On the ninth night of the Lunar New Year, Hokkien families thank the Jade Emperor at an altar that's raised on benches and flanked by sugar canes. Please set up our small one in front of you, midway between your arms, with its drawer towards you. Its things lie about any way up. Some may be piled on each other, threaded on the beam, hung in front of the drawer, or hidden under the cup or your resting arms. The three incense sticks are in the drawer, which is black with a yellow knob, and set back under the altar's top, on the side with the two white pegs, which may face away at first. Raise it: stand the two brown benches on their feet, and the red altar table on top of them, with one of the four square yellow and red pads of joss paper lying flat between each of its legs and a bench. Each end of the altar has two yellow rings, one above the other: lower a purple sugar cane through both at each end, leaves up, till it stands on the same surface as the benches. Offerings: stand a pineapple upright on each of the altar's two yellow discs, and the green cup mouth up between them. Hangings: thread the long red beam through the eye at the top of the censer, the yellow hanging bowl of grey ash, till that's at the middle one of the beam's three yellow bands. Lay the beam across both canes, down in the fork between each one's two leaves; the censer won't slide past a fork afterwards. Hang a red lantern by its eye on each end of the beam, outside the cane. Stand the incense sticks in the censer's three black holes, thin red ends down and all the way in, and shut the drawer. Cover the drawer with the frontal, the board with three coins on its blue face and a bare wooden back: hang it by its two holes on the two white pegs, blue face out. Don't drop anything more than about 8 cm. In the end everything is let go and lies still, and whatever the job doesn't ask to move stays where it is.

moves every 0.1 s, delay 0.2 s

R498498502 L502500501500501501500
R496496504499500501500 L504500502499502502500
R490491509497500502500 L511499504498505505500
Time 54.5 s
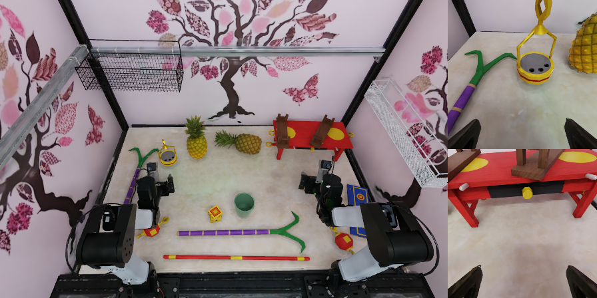C550 R591699383509541591599502489092 L429702381491541591600501509092

R484483515496500503500 L516498506497508508500
R475473520494500504495 L522495510496512512500
R472470519491501505495 L525490514497514514500
R480480511491502504500 L519490512498511512500
R481485505488503502494 L519491510498512512500
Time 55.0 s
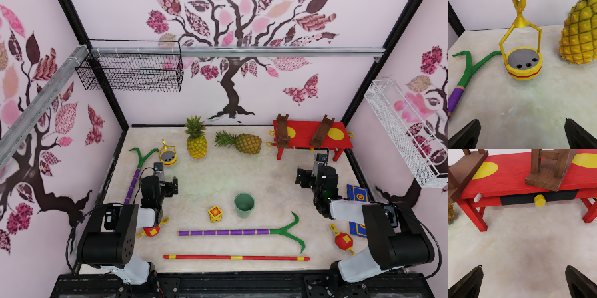C550 R584692390506545589599505491087 L435703382497545589599510498092

R480487502485504501494 L520493509497513513500
R480483504487503501500 L520491509498512513500
R477479505487503500494 L524489511498514514500
R477486502483504498494 L526490510497515515500
R481494500484504497500 L520491509498513513500
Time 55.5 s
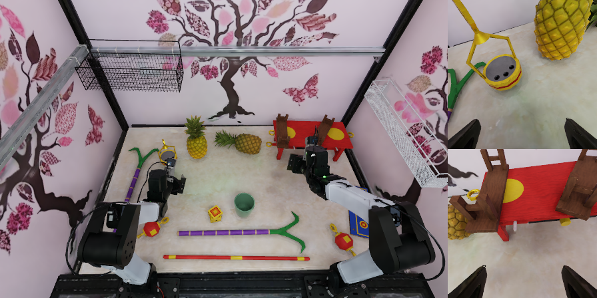C550 R574682395504554584599507490079 L443701385504549587595524482092

R480493499485503496500 L522491509498514514500
R481492497485504495500 L524493508498515515500
R485493498488504496500 L521493507498513512500
R485492501490503496500 L523494508498514513500
R489496503490504496500 L524496508497515515500
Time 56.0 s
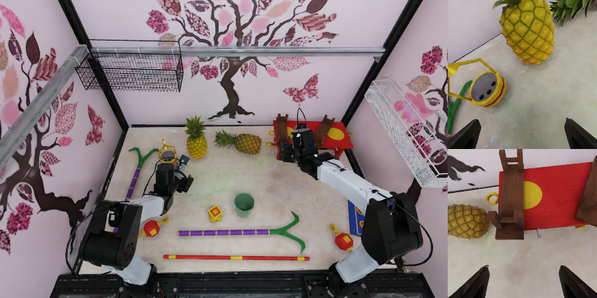C550 R563674399506565576599503490076 L452698388511553584585539465092

R494503515495503497500 L529496509498518518500
R499508523499502499500 L532495510498520519500
R504512514 L530497509498520520500
R502508510500501500500 L529497509498520520500
R500498507 L529497508499520520500
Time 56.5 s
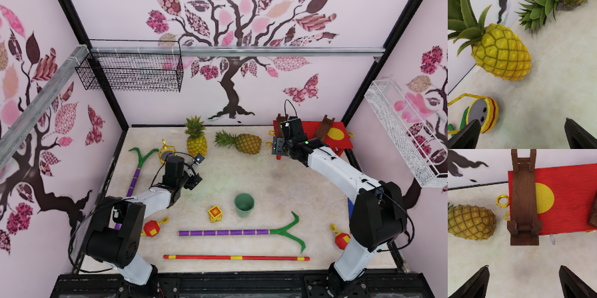C550 R560677402509571570599500488076 L463696391517557580567553448092

R499495506 L529497508499521520500
R499495506 L529498510499521520500
R499495506 L529497511500521520500
R499496506 L529497513501521520500
R499496505 L530497514501521520500
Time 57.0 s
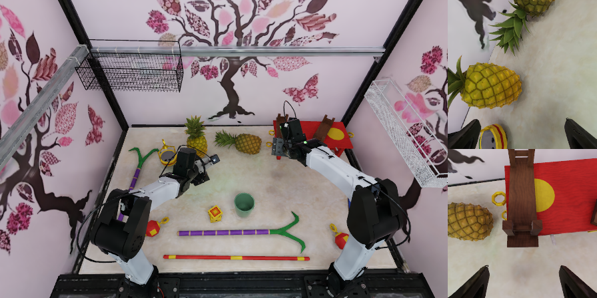C550 R560677403509571570599500488076 L475693395522561576538566435092

R500496505 L530498518502521520500
R500496505 L531498521502522520500
R500496505 L531499525502522519500
R500497505 L532500528502522519500
R499496505 L523501519501517514500
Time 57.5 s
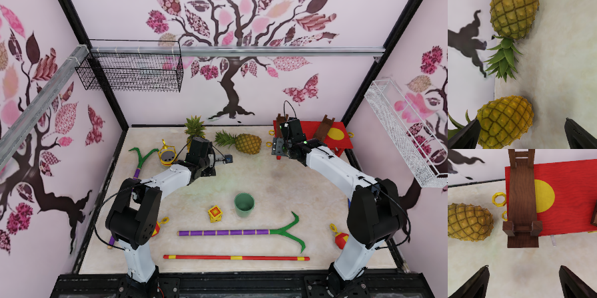C550 R560677403509571570599500488076 L487691403526564572504574433092

R499497505 L520504521501515510500
R499497504 L518506524500513508500
R499497504 L517505527500511505500
R499497504 L513506527498507501500
R499497504 L507506523497504498500
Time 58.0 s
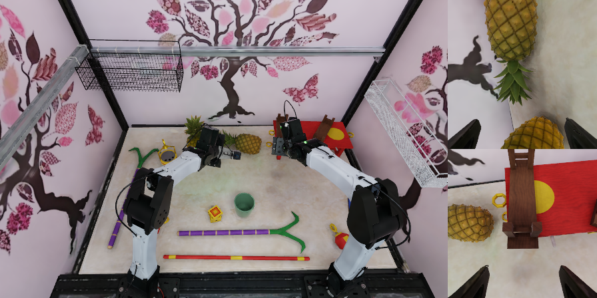C550 R560677403509571570599500487076 L496690415530565569482575437092

R499497504 L504506524497502496500
R499498503 L500507517497501496500
R500499502 L501509513497501497500
L504510510497501497500
L506510511498501498500
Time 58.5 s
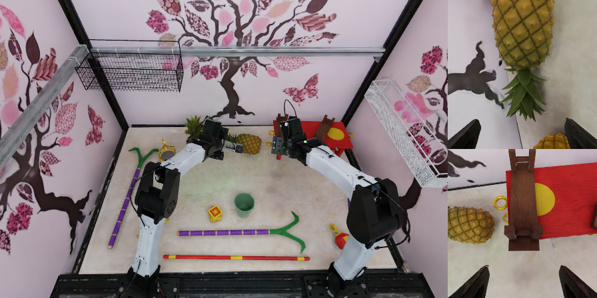C550 R560676404508570571599501488076 L498692422533566567481575436092

L505510510
L504509509
L504507507
L505504508
L506503509501500498500
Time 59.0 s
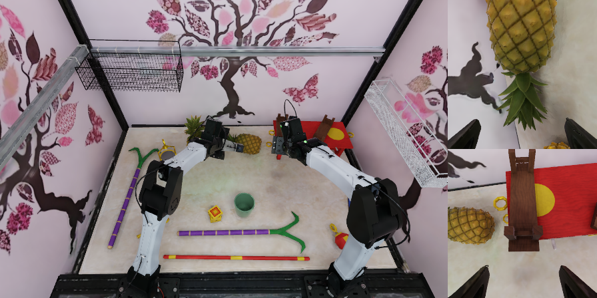C550 R560676404508570571599501487076 L499694425534566567481574436092

L505502508
L503503505
L502502506
L503501505
L503501505
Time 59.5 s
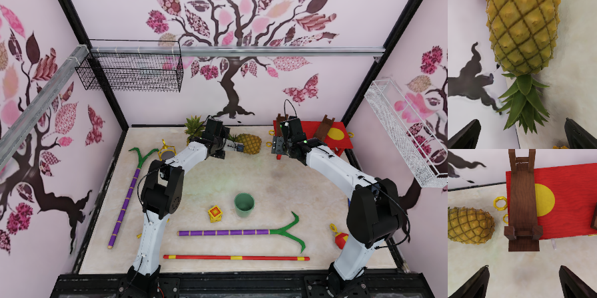C550 R560676404508570571599501487076 L500695426534566567481574436092

L503501505
L502501506
L502501506
L503501505
L503501505
L503501505
L502501506
L502501506
R500503503 L503504509
R501505505 L504507512
R501509510 L507511518
R501509513 L509514521
R500510516502499500500 L511516522
R500509517 L510517521
R499505513 L507513514
R499504511 L506513513
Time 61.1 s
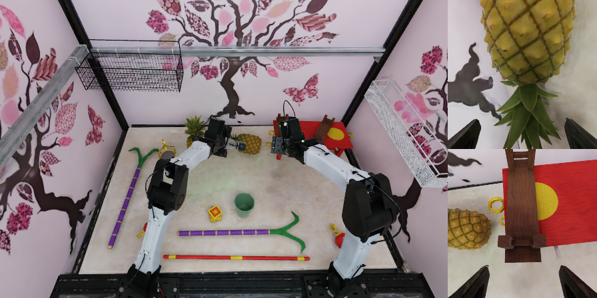C550 R561681408509570570599501487076 L502699432534565568482575437092

R499503510 L506512511
R499503510 L507512513
R500503508 L505513509
R500503506 L504513507
R500503506 L504512506
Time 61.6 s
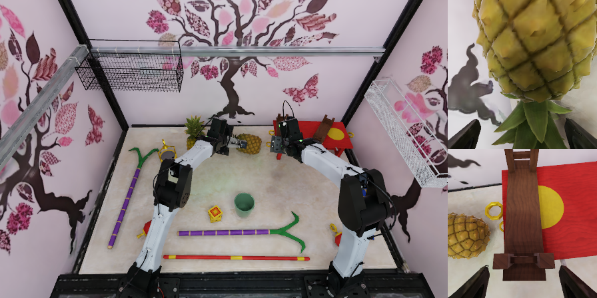C550 R561684412509570571599501487076 L505703437535564568482576438092

R499503507 L505511507
R500504507 L505511507
R499503505 L504511505
R500502502 L504511504
R500502500500499500500 L504511503
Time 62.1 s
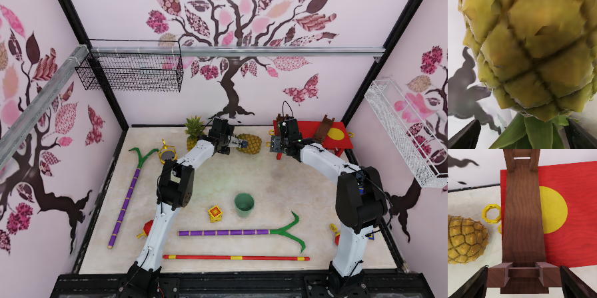C550 R562686414508570571599501487076 L506704439535564568482576438092

L503508503
R500502499 L503508502
R500502499 L503507501
R500502498 L503507501
R500502498 L503507501
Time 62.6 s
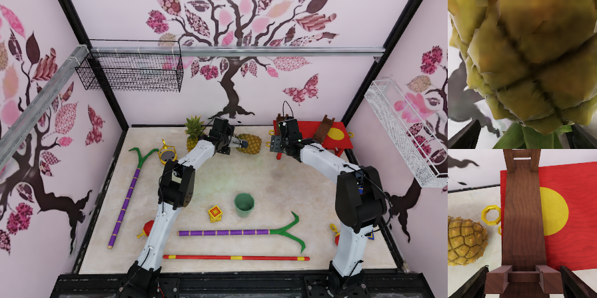C550 R562686415508569572599501488076 L506706440535565568482576437092

R500502498 L503507501
R500503498 L503507501
R500502498 L503507501
R500502498 L502507501
R500503498 L502506500
R500503498 L501504499
R500503498
R500503498
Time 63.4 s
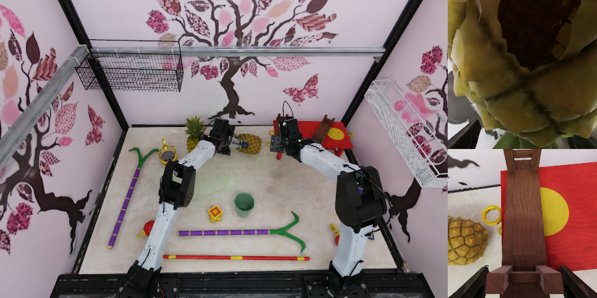C550 R562686415508569572599501488076 L506707440534565568482575437092

R500503498
R500503498499500499460 L501501500500501499460
R500503498499500499460 L501501500500501499460
R500503498499500499460 L501501500500501499460
R500503498499500499460 L501501500500501499460
R500503498499500500460 L501501500500501499460
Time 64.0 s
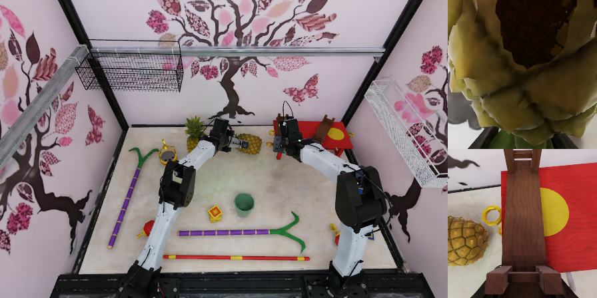C550 R561686415508569572599501488048 L506707440535565568483575436043

R500503498499500500460 L501501500500501499462
R500503498 L501501500500501500462
R500503498 L501501500500500500462
R500503498
R500503498
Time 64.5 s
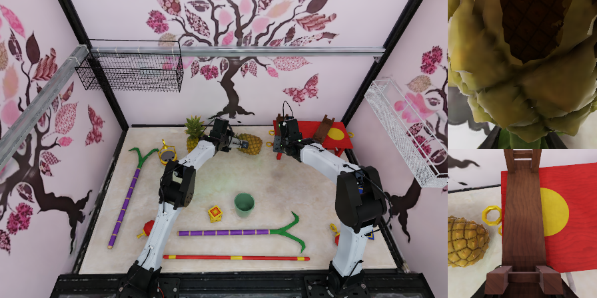C550 R561686415508569572599501488048 L506707440535565567483575436039

R500503498
R500503498
R500503498
R500503498
R500503498
R500502498
R500502498
R500502498
R500502498
R500502498
R500502498
R500502498 L499499500
R500502498
R501502498 L499497499
R501502498 L499496499
R500502498 L499495498
R500502498 L499495497
R501502498 L499493497
R501502498 L499492496
R501502498 L499491496
R500502498 L498491495
R500502498 L498489495
R500502498 L498489494
R501502498 L498487494
R501502498 L498486493
R500502498 L498485492
R500502498 L497484492
R500502498 L497483492
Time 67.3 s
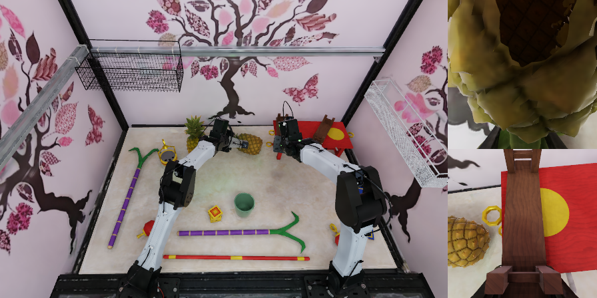C550 R561686415508569572599501488048 L507707440535565568483575437039

R501502498 L497482491
R501502498 L497481491
R501502498 L497480491
R500502498 L497479492
R500502498 L497477492
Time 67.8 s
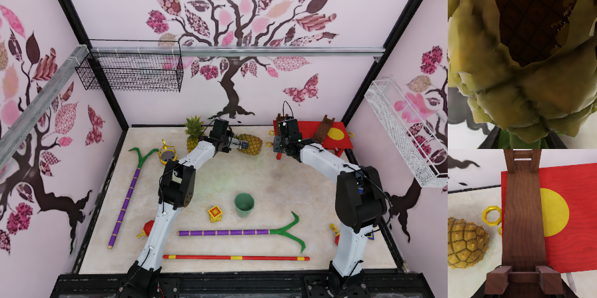C550 R561686415508569572599501488048 L506707439535565567484575436039

R500502498 L497475491
R501502498 L497471490
R501502498 L497464485501503502490
R500502498 L498457482502504502490
R500502498 L501453476503509505490
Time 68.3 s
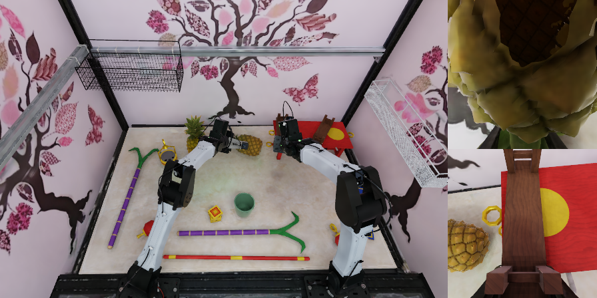C550 R561686415508569572599501488048 L506707438535567566483574435039

R500502498 L505449473505514506490
R501502498 L508447471506517506490
R501502498 L509449469506519506490
R501502498 L506453467505519506490
R500502498 L504457465503518506490
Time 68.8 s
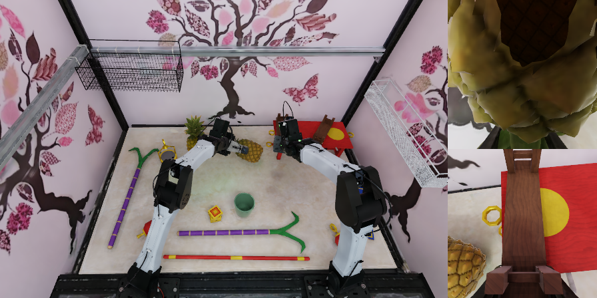C550 R561686415508569572599501488048 L507703429536571560469570436039

R500502498 L500461461500515504490
R500502498 L498462460498512502490
R501502498 L492464455495508499490
R500502498 L488465453492505497490
R500502498 L480467453489500495490
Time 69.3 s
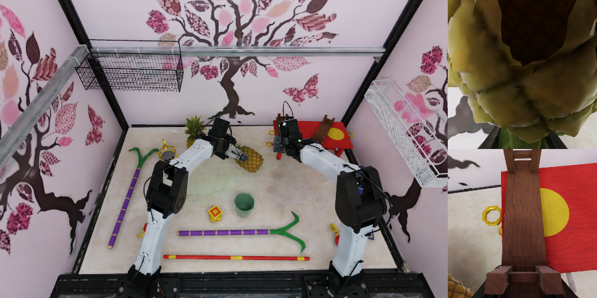C550 R561686415508569572599501488048 L507697415539577551452564440039

R500502498 L475469456488496494490
R501502498 L477473463489494493490
R501502498 L470476466489491493490
R501502498 L465478468488489493490
R500502498 L466479469489489494490
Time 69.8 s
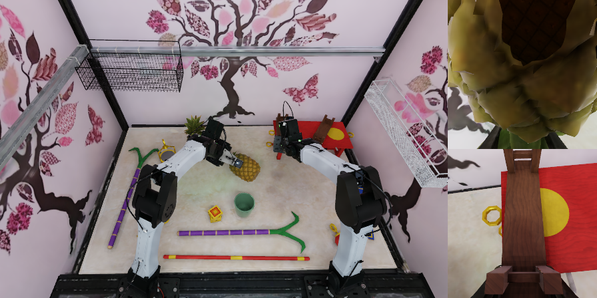C550 R561686415508569572599501488048 L500694401539583540455555430039

R501502498 L465478470490489494490
R501502498 L464479469491488494490
R501502498 L466481470492490495490
R501502498 L464482470492489495490
R500502498 L463482471493490496490
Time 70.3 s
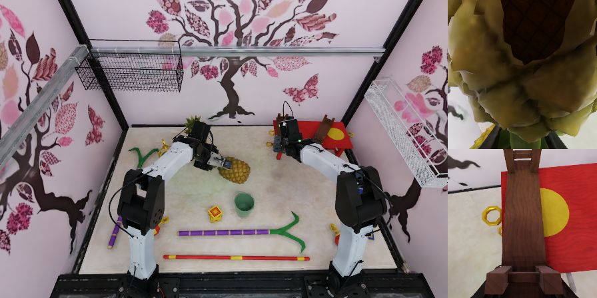C550 R561686415508569572599501488048 L485693393535587534468545417039

R501502498 L466484472493491496490
R501502498 L464485471494491496490
R501502498 L464486470494491496490
R501502498 L467487470495492497490
R500502498 L466486471496491497490
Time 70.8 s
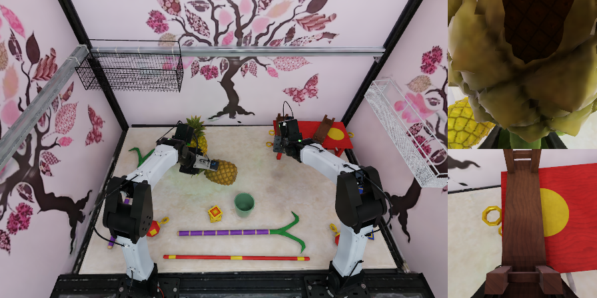C550 R561686415508569572599501488048 L471692386530590531479538410039

R501502498 L465487470496491498490
R501502498 L467489471496492498490
R501502498 L466490470497492498490
R500502498 L466492468497492499490
R501502498 L466492467497492500490
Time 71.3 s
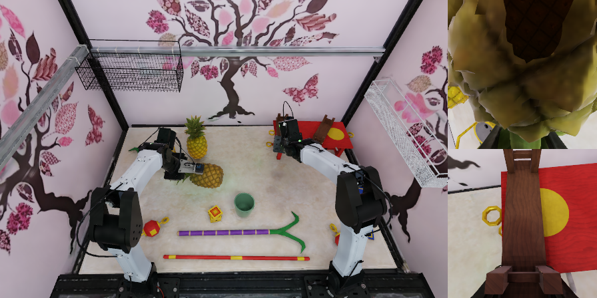C550 R561686415508569572599501488048 L456692379525592530491533406039

R501502498 L465492468498492501490
R500502498 L464494467498492502490
R501502499 L464496467498492503490
R500502499 L462498467498492503490
R500502498 L462499468500491504490
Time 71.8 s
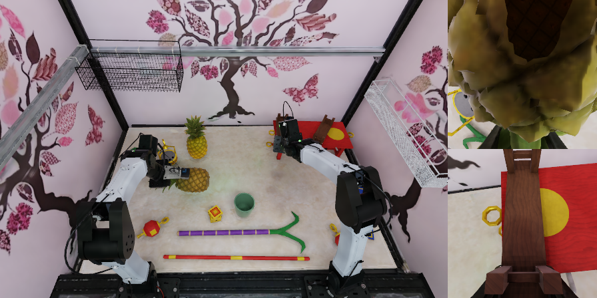C550 R561686415508569572599501488048 L441693370520593530503530405039

R501502498 L465500470500492504490
R500502498 L467502476503492505490
R500502498 L470501484505493505490
R501502498 L473502488506494505490
R500502498 L483503492505497503490
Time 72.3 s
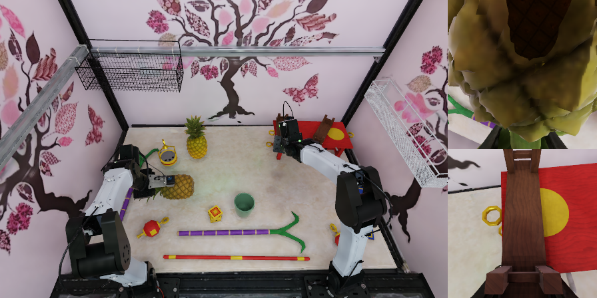C550 R561686415508569572599501488048 L427696362511595531514529405039

R500502498 L492505495504499502490
R501502498 L497506495
R500502498 L498505495
R500502498 L499505495
R501502498 L499504495501500500490
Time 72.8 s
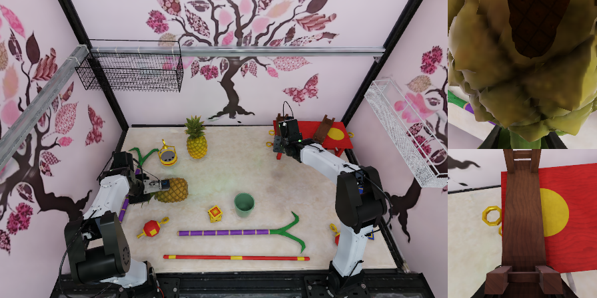C550 R561686415508569572599501488048 L423700361508594533517531407039

R500502498 L501504494500500499490
R500502498 L504504493499501498490
R501502498 L506504492498501497490
R500502498 L506503492499501497490
R500502498 L505501492
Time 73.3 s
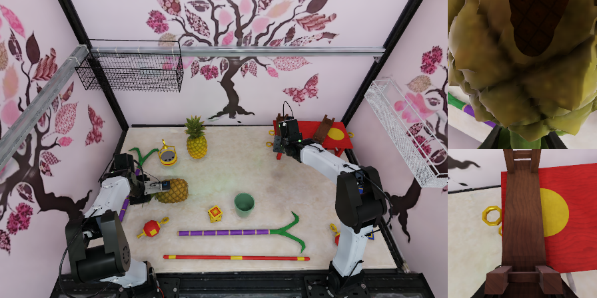C550 R561686415508569572599501488048 L423702362508594533516532407039

R500502498 L504500492
R501502499 L504499492
R500502499 L505499493
R500502498 L505499493
R500502498 L505499493
R500502498 L505499492
R500502498 L505499492
R501502498 L505499492
R500502498 L505499493
R500502499 L505499492
L505498494
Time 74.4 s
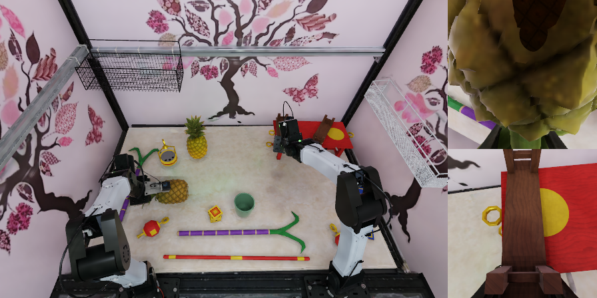C550 R561686415508569572599501488048 L423702361508594533517531406039

L504497495
L504496495
L504496495
L504496495
L504496495
L504496495
L504496496
L502496497
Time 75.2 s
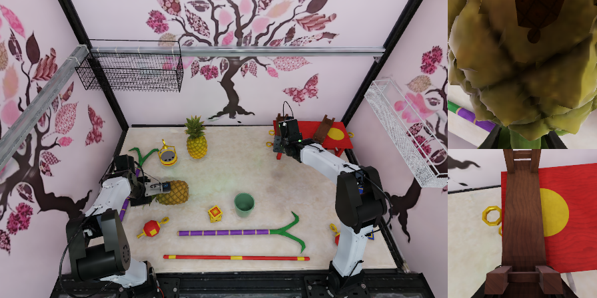C550 R561686415508569572599501488048 L424703360509594532517530406039

L501498497
L500500497
L500500497
L500500498
L500500498
L500500498
L500499498
L500499498
L500499498
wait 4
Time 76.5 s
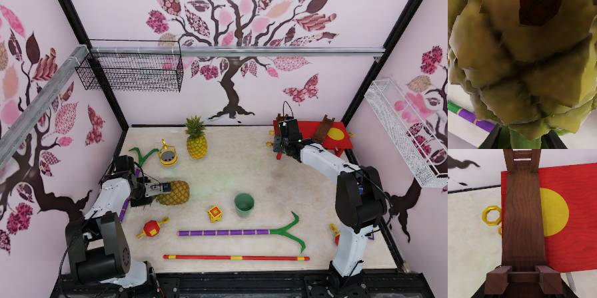C550 R562686415508569572599501488048 L424702360511594533516531406039

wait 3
L498503500499499500490
L497506500499498500490
L496511500499496499490
L496515500498495499490
L496515501498495499490
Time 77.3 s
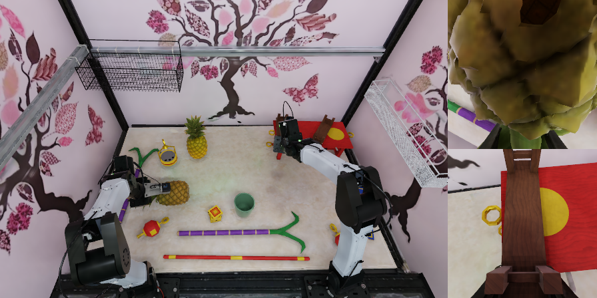C550 R562686415508569572599501488048 L424702359510594533517531406039

L497515503499496499490
L497515504
L498516503
L499514503
L499513503
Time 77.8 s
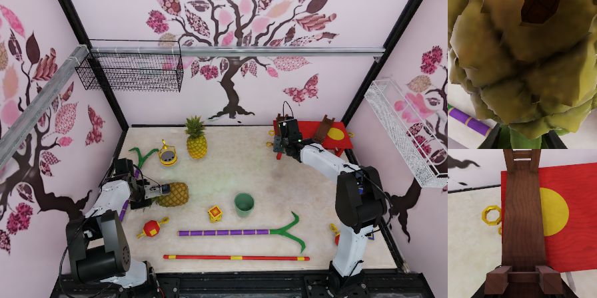C550 R562686415508569572599501488048 L423706359510594532520530407039

L499513503
L499511503
L499510502
L499508502
L499507502
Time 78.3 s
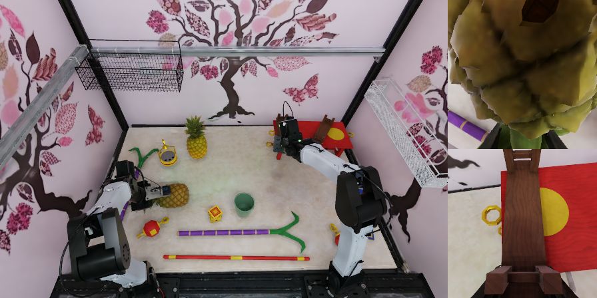C550 R562686415508569572599501488048 L423708359510594533520530407039

L499507501
L499507501
L499507501
L499507501
L499507501
L499506501
L499505500
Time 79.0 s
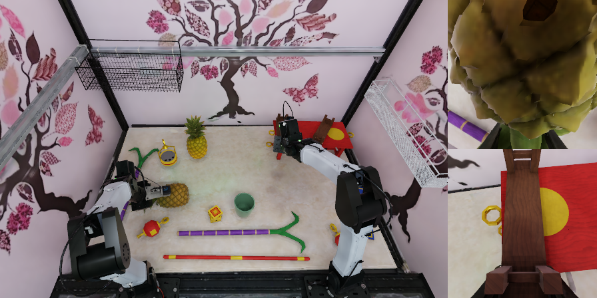C550 R562686415508569572599501488048 L423709359510594533521530407039

L499504499
L499504499
L499504498
L499504498
L499504498
L499504498
L499504498
L499504498
L499504498
L499504498
L499503497
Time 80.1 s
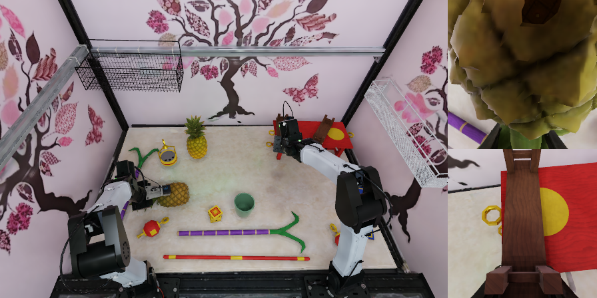C550 R562686415508569572599501488048 L423709360511594534522531407039

L499503497
L499503497
L499503497
L499503497
L499503497
L499503497
L499503497
L499503497
L500502497
L500502498498500501540
L500502498498500501540
L500501498499500501540
L501495501501501500516
L501495502502501500511
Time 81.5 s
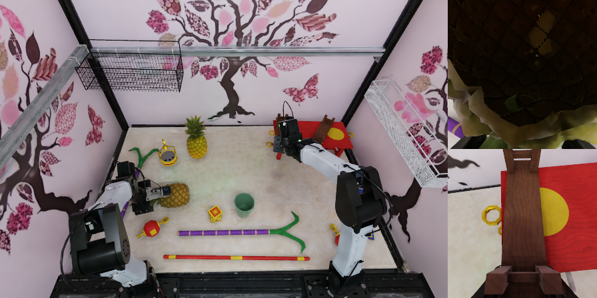C550 R562686415508569572599501488048 L423711359510595531522528407080

L501495502
L501494502
L500495502
L500494502
R500496498 L500490500
R500491497 L500485499
R500480494 L499475495
R501469490499500500490 L498464492
